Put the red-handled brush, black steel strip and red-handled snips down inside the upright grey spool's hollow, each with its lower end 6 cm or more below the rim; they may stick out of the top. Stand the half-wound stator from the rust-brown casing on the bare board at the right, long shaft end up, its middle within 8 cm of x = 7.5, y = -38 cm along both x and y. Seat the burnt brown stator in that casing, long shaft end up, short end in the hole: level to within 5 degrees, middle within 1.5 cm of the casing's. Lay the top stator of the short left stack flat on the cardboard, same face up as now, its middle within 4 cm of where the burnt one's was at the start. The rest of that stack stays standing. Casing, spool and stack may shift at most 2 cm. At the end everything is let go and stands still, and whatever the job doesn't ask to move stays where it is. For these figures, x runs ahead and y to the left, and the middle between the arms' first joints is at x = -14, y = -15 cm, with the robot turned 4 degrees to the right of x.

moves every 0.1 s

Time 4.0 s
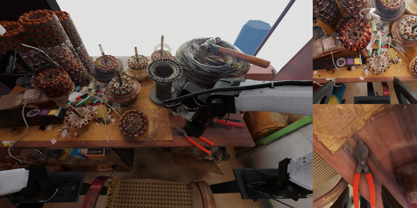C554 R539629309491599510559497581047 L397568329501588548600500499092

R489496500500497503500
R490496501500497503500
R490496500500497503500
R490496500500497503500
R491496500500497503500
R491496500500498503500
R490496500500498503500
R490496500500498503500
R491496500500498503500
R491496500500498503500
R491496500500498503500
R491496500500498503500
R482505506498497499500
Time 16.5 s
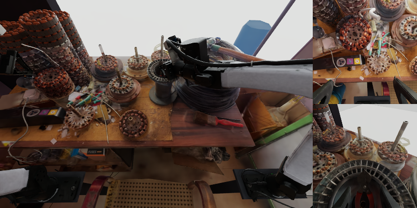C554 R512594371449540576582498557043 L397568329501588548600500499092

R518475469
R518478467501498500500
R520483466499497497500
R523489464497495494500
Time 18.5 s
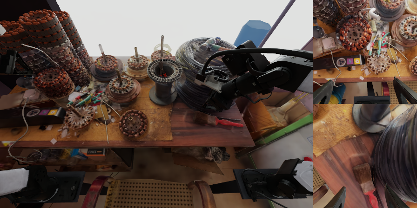C554 R553604328469589534552486584058 L397568329501588548600500499092

R516498486498488492500
R521505484495487489500
R518503488496489492500
R518508491496488491500
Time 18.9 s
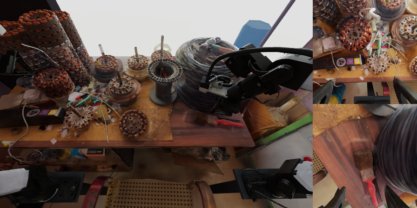C554 R560606324476594526543486589058 L397568329501588548600500499092

R522516491494487489500
R520518491494488490500
R521525494493489489500
R522528496493489488500
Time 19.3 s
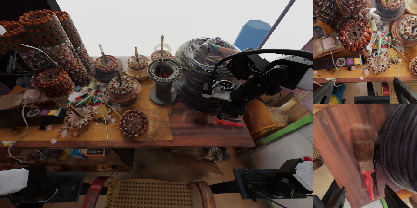C554 R566611323483597519534487593058 L397568329501588548600500499092

R523529497492490487500
R520525497493490489500
R517520498495492491500
R514517498496493492500
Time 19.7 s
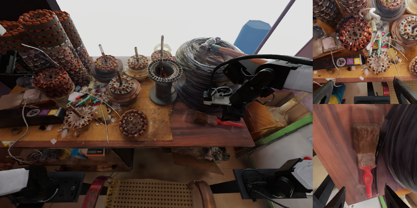C554 R572619323492599512527490596058 L397568329501588548600500499092

R511514499496494493500
R509512500497495494500
R508511500497495495500
R508511499497495496500
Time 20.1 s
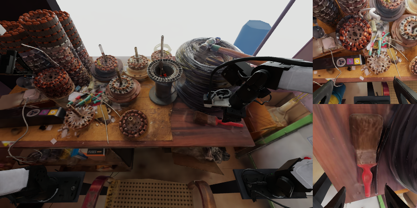C554 R574622323496599510523491597058 L397568329501588548600500499092

R508511499497496496500
R507510499497496496500
R505508499498497496500
R504506499498497497500
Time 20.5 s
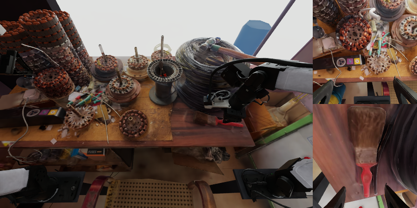C554 R576624323498600509521492597058 L397568329501588548600500499092

R503504499498497498500
R502504499498498498500
R501504498498498498500
R501503498
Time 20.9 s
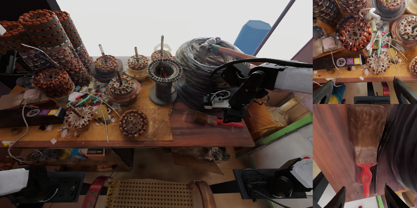C554 R576624323498600508521493597058 L397568329501588548600500499092

R501503498
R501503498
R501503498
R501503498
R501503498
R501502499
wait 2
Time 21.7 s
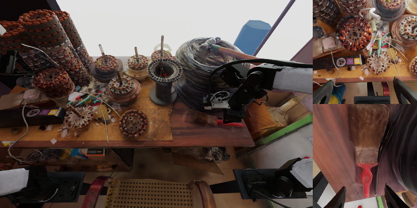C554 R576625323499600507520493598058 L397568329501588548600500499092

hold
hold
R491509504499500495500
R483518508498501491500
R478524511499502489500
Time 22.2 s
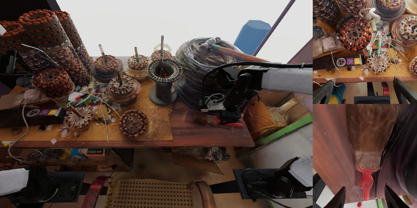C554 R574630324506600503518496598058 L397568329501588548600500499092

R476523513500503489500
R483518513503504493500
R488516511504504496500
R494507507504503499500
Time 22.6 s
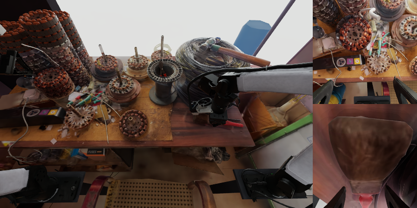C554 R570637326514599501518496598058 L397568329501588548600500499092

R495502504503502500500
R495499502
R495499501
R495499501502501500460
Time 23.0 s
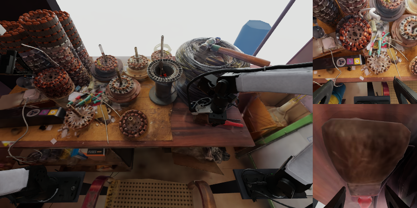C554 R570638327515599502519495598052 L397568329501588548600500499092

R495499501502501500460
R495499501502501500460
R495499501502501501460
R495499501502501501460
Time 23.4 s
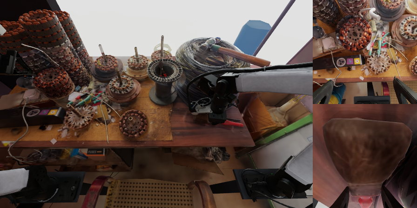C554 R570638327515599502519495598047 L397568329501588548600500499092

R495483499504503504490
R495466497506504508490
R492443497510506514490
R489427498513508518490
R482426501515509522490
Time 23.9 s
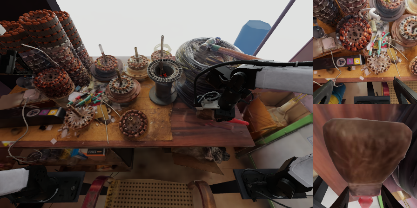C554 R570623325506599510524489597047 L397568329501588548600500499092

R478430506515510524490
R476437506514511525490
R476440506513511525490
R476441505513511526490
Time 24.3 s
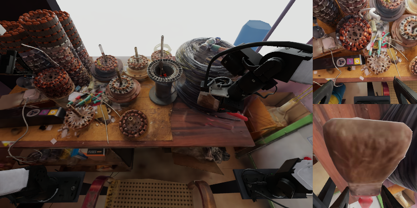C554 R565606326488596524535482592047 L397568329501588548600500499092

R474440506514511527490
R473438506514511527490
R473437505514511527490
R474437505514511527490
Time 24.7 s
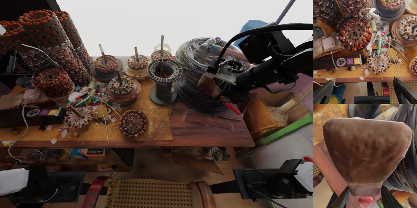C554 R559592330470587540549478584047 L397568329501588548600500499092

R473436503514510527490
R471437505513509527490
R470437507513509527490
R468439512513509526490
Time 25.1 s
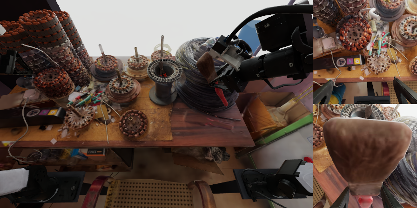C554 R551579333457573553560479577047 L397568329501588548600500499092

R467440515513510526490
R468446519511510523490
R470456521509509520490
R471466523507508518490
